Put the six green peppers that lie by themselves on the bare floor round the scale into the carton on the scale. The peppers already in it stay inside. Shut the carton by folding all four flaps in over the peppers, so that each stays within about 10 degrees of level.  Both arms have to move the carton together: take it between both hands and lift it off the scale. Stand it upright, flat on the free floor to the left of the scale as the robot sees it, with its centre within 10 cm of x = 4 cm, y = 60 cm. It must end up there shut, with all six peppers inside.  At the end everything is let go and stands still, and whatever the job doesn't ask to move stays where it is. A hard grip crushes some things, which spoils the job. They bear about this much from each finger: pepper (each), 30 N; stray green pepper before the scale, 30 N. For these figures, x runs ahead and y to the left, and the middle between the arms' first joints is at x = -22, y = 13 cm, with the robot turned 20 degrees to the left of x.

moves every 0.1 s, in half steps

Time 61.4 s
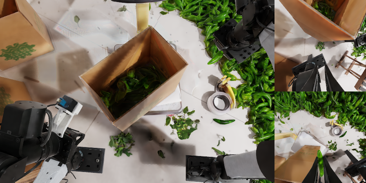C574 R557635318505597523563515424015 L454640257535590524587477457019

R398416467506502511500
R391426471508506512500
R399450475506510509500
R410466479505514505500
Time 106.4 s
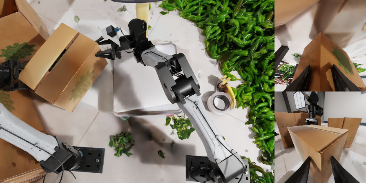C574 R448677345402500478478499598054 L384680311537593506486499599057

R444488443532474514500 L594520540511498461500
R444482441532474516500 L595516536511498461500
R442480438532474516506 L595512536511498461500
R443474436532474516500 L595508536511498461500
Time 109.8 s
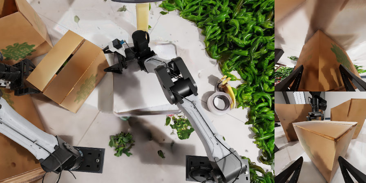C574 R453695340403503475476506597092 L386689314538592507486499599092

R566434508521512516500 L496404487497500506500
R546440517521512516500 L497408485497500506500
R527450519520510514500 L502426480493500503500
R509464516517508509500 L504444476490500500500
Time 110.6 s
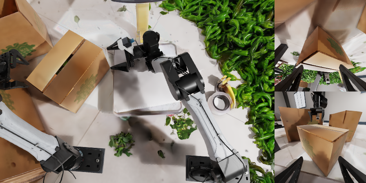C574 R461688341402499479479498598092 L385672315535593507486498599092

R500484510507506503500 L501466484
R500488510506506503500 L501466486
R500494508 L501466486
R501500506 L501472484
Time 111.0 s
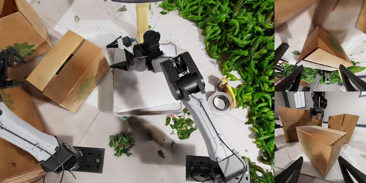C574 R460686341402498480481494598092 L385669315535593507486498599092

R502504502 L501478484
R502506500 L501482484
R500506500 L501484486
R500506498 L498486487
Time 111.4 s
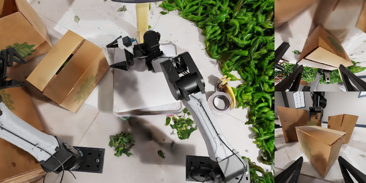C574 R460686342402498481481494598092 L385668314535593506486499599092

R500504500 L498486489
R500504500 L498492491
R500504498 L499496496
R500504498
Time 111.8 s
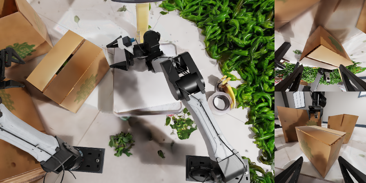C574 R460686342402498481481494598092 L385666313534594505486499599092

R500504500
R500504500
R500504500
R500504500
R500504500
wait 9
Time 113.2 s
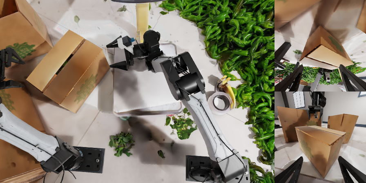C574 R460686342402498481481494598092 L385666313534594505486500599092

hold
R500504498
R500504498
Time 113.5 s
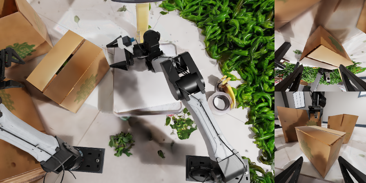C574 R460686342402498481481494598092 L385666313534594505486500599092

done
